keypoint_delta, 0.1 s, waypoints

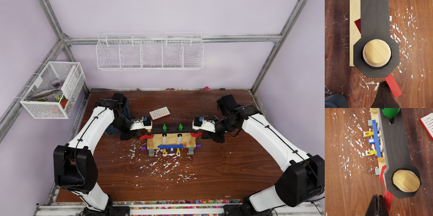R 186 703 403, -53 85 8, 12 -2 99, 0. L -107 718 411, 53 85 -3, 1 -4 -100, 0. Camera 886, 0 78 63, 100 0 0

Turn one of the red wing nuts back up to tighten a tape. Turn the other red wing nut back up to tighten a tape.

R514504525501501481497502481 L505488480501500517498498517
